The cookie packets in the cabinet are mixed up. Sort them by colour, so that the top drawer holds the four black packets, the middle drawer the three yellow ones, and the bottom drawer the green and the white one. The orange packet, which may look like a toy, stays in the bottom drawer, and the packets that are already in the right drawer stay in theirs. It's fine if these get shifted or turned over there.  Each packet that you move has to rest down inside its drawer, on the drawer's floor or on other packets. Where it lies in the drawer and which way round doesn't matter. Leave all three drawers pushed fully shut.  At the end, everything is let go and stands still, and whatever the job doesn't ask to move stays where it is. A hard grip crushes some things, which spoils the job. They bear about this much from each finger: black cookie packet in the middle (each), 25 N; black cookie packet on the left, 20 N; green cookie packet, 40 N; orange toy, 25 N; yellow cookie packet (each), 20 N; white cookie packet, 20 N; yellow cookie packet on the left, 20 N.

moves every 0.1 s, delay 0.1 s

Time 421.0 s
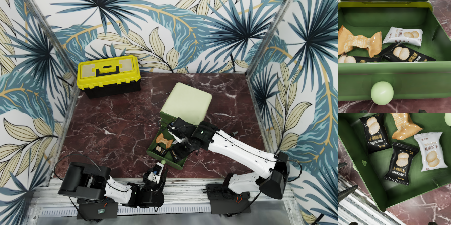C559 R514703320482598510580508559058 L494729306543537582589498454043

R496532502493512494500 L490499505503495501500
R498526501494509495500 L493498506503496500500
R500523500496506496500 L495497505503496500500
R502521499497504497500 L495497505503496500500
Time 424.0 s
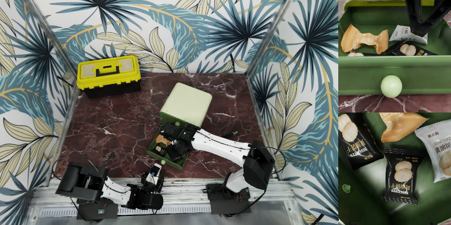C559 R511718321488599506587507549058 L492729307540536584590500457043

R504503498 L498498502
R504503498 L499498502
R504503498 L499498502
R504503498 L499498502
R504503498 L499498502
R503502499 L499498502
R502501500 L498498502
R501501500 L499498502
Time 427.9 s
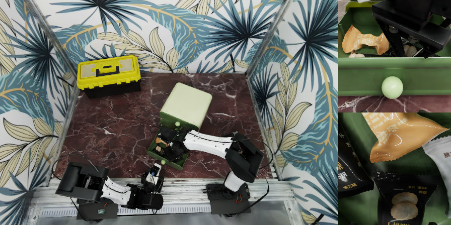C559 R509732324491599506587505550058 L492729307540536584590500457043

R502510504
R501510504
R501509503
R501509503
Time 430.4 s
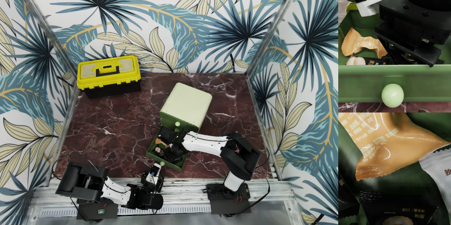C559 R509737325492599506586504550058 L492729307540535585590500457043

R501501502
hold
R500500501500500500495
R500499501500500500495
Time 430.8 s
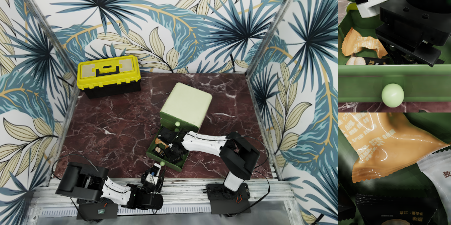C559 R510738325492600506586503551056 L492729307540535585590500457043

R500499501500500500494
R500499501500500501494
R500499501500500501494
R500499501500500501494
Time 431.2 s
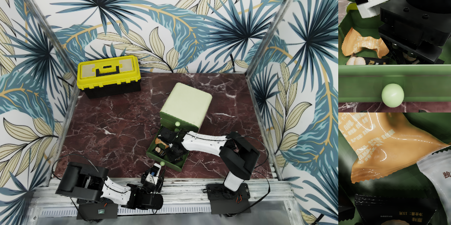C559 R510738325493600506586503551048 L492729307540535585590500457043

R499499500500500501494
R499498500500500501494
R499498500500500501495
hold
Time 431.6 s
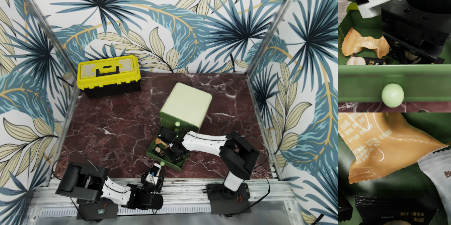C559 R510738325493600506586503551042 L492729307540535585590500457043

R499498500
hold
hold
R499498500
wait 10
R501486500
R502474499
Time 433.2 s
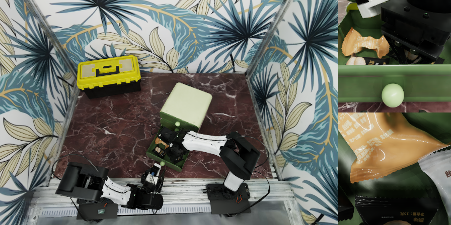C559 R510737325492599506586504551042 L492729307540535585590500457043

R503461498501499500500
R503453498502498501500
R504463497
R508464494503495501500
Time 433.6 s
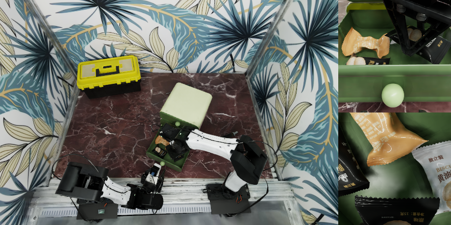C559 R510725325488599509586506551042 L492729307540535585590500457043

R510464492504493501500
R509457492506491503500
R505464495505493502500
R506459494508489505500 L500476500
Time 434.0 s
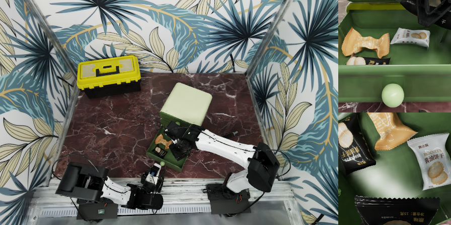C559 R513713323482598512582508556042 L492729307540535585590500457043

R510454492511486506500 L500453500
R513445490514482509500 L503432503
R514442490515481510500 L505426505
R513444491515480510500 L507445523501500506500
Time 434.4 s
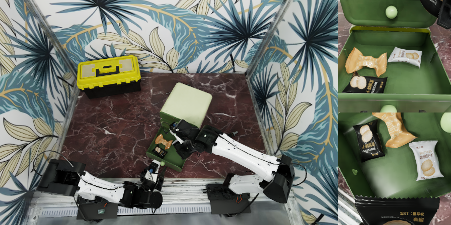C559 R517698321469593520573509568042 L494709307543532584590491457043

R512448491515480510500 L511463539502500510500
R510455492513481508500 L517480545501502511500
R508460494511483508500 L526484538499505507500
R505464495510485507500 L533483533499508502500
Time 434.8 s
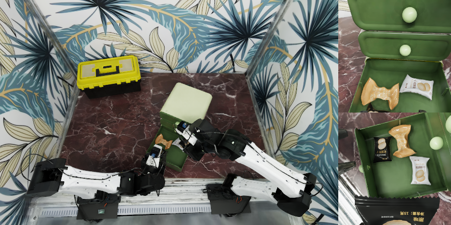C559 R522683318455585527559506580042 L494701322533535588593501464043

R502474496507488505500 L530485521499508499500
R501472494507488506500 L530483522499508498500
R502468494508487507500 L531481526499507497500
R503463494509487508500 L532479533499506496500
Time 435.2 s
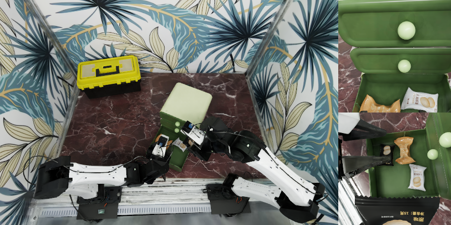C559 R524676317448581528550503586042 L499699332534537587592504462043

R501469495507489507500 L527482524500506495500
R498481496504492504500 L526485519500506495500
R496492498501494502500 L525487517500506496500
R495495499501496501500 L524487520500505495500
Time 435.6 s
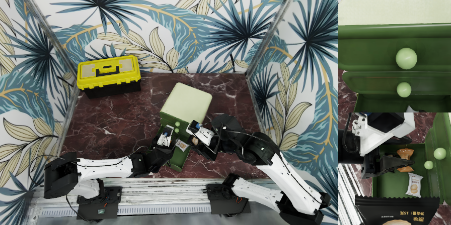C559 R526670315441576528544500590042 L504698340535538586592504461043

R495494501501497501500 L522486518500505495500
R494495501 L520486514501505494500
R494495502 L520486512501505495500
R494494502 L518487510501504495500
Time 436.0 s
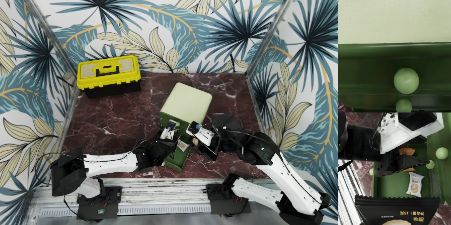C559 R526670315441576528543500590042 L507698345535538586592504460043

R494494502 L517486509501504495500
R495494502 L516486509501503494500
R494494502 L516487510501503494500
R494494502 L515487509501503494500
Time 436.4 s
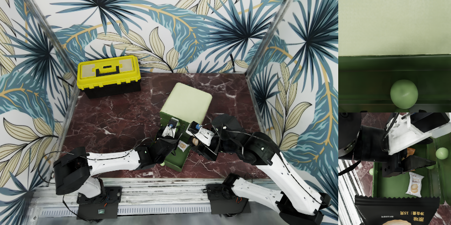C559 R526670315441576528542500591042 L508697347535538586592504460043

R494494501 L514487507500504495500
R494494502 L513486504501504495500
R495494502 L512486503501503495500
R495494502 L511488502501503495500
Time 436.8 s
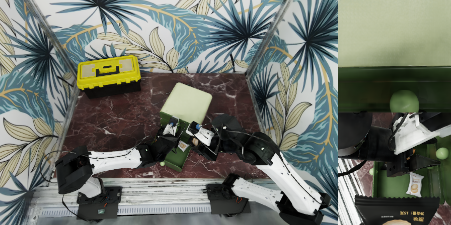C559 R526670315441576528542500591042 L509697349536538585591504460043

R494494502 L511488502500503495500
R494494502 L511488502500503495500
R494494502 L511488502500503495500
R494494502 L511489502501503495500
R494494502 L511489502501503495500
R494494502 L509490502501502496500
R495494502 L508492501500502496500
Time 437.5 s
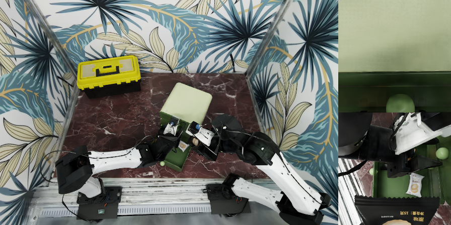C559 R526670315441576528542500591042 L510696349537537585591503459043

R495494502 L507491502500502497500
R495493502 L507492501500502497500
R495493501 L507492501500502497500
R496494501 L506494501500502497500
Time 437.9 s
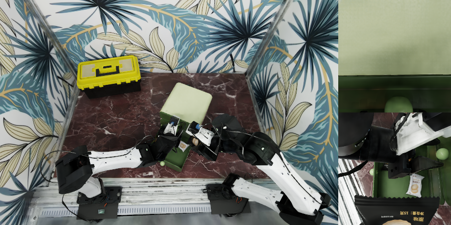C559 R526669315441576528542500591041 L510696349538537585591502459043

R496494502 L506494501500502497500
R496495502 L506494501500501497500
R496495502 L506494501500501497500
R496494501 L505494501500501497500
R496495502 L505494501501501497500
R496495502 L505494501500501497500
R496495502 L505494501500501497500
R496494501 L505494501
R496495501 L506494501500501497500
R496495501 L505494501
R496495502 L505494501
R496495502 L505495501
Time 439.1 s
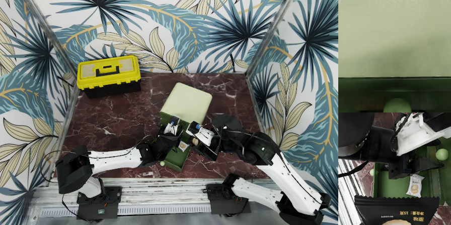C559 R526669315441576528542500591041 L511695349538536585591502458043

R496495502 L505495501
R496495501 L505495501
R496495501 L504496501
R496495502 L504496501
R496495502 L503497501
R496495502 L503497501
R496495501 L503497500
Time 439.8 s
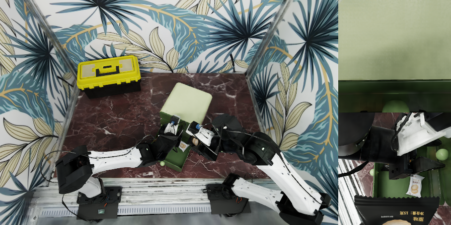C559 R526669315441576528542500591041 L511695349539536585591501458043

R496495501 L503497501
R496495501 L503497501
R496495502 L503497500
R496495502 L503497500
R496495502 L503497501
R497495501 L503497501
R497495501 L503497500
R497495501 L503497500
R497496501 L503497501
R497496502 L503497501
R497497501 L503497501
R497497501 L503497500
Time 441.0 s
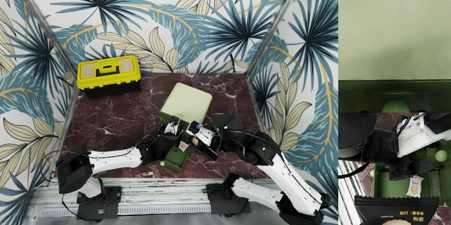C559 R526668315440575528542500591041 L511695349539536585591501458043

R497497501 L503497500
R497497502 L502497500
R497497502 L502497501
R498497501 L502497500
R498498501 L502497500
R498498501 L502497500
R498498501 L502497500
R498498501 L502497500
R498498501 L502498501
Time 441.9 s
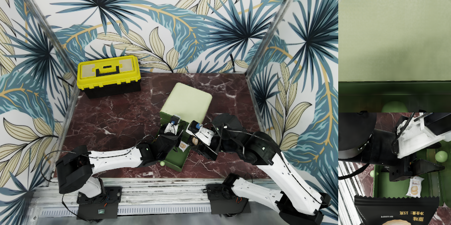C559 R526668315440575528542500591041 L511695349539536585591501458043

R498498501 L501498500
R498498501
R498498501
R499498501
L501499501501500499473
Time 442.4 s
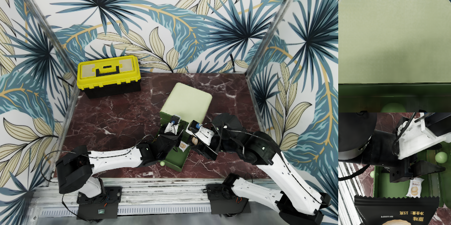C559 R526668316440575528542500591041 L511694349539536585591501458043

L501499501501500499473
L498500496500500500486
L496500491500500500494
L491501481500500500494
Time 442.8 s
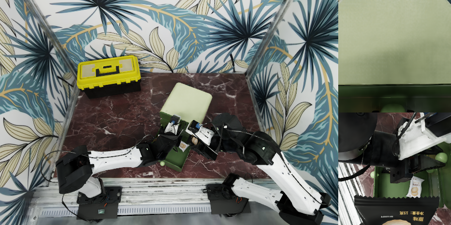C559 R526668316440575528542500591041 L512694349540536585591500458023

L484501474500500500494
L478502463500499500504
L476502459
L476502458
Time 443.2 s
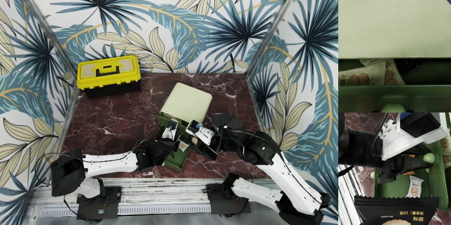C559 R525668316440575528542500591041 L508694340540536585590500457023

L476501458
L476501459
L477501462
L481500471
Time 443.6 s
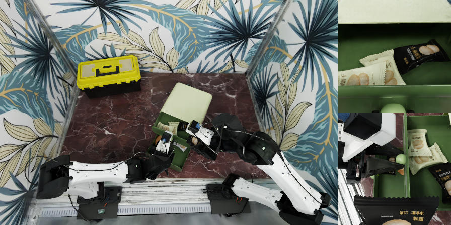C559 R525668316440575528542500591041 L502695328539536585591500458023

L484500476
L486500480
L486500481
L487500484
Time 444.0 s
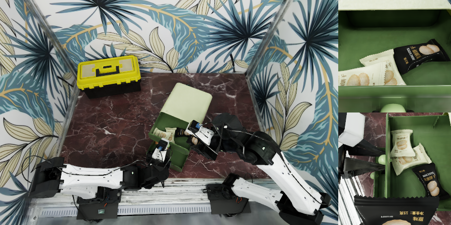C559 R525668316440575528542500591041 L499695321539536585591500458023

L488499486
L490499490
L490499491
L490499491
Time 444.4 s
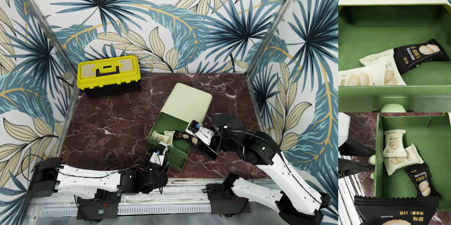C559 R525668316440575528542500591041 L498695318539536585591500458023

L490499489
L490499490
L491499493
L492499496
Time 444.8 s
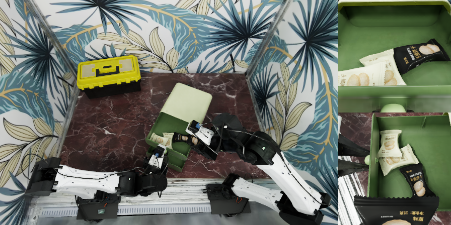C559 R525668316440575528542500591041 L497695316539536585591500458023

L493499497
L493498497
L493499497
L493499497
L494498498
L494498498
L494498498
L494498498
L494498498
L494498498
L496499499
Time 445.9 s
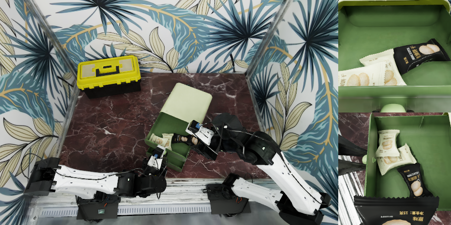C559 R525668316440575528542500591041 L496695315540536584590500457023

L497498501
L498498501
L498498501
L498498501
L498498501
L498498501
L498498501
L498499501
L498498502
L499498502
L499498502
L499498502
R496503506501500493500 L499498502501499500522
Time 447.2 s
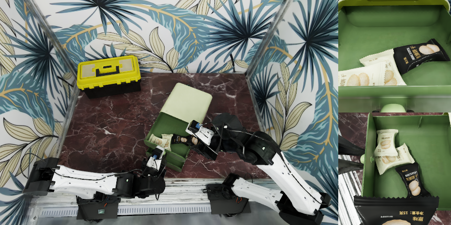C559 R525668316440575528542500591041 L495695314540536584590500457023

R493506513502500485500 L499498502501499500522
R492511518503500477500 L499500502501499500514
R495517520503500472500 L500503501
R501518519504501470500 L500505501
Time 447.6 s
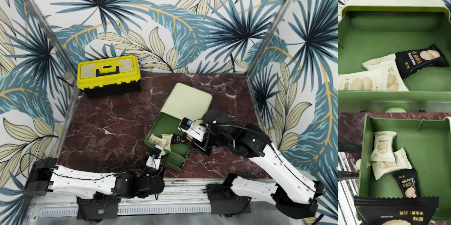C559 R519669320451583527538492592041 L495693315540534585591498459044

R504516519504501470500 L500506501500501503500
R506514519505501470500 L498507495500501504500
R506516519505500469500 L495507490500501504500
R507524520504500468500 L492508486499501504500
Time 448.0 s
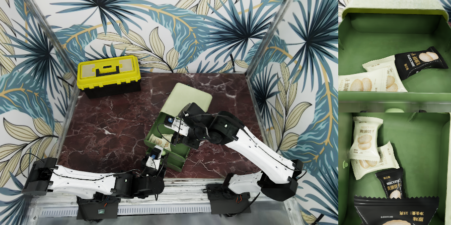C559 R515672327473591531534479592041 L495693313541533585590497458044

R508528521504500468500 L489509487499500505500
R512533520503500474500 L488508489500499505500
R513533516502500480500 L489508491500498505500
R514530512501500486500 L491506493500498505500
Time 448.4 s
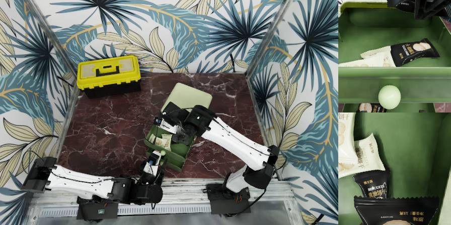C559 R513681333493594533527470591041 L493694308542534584590497456044

R512524509501500489500 L493504497500498504500
R510523510500500491500 L496503500500498504500
R509522508500500492500 L497504502500498504500
R510522507500500493500 L498503502500499504500
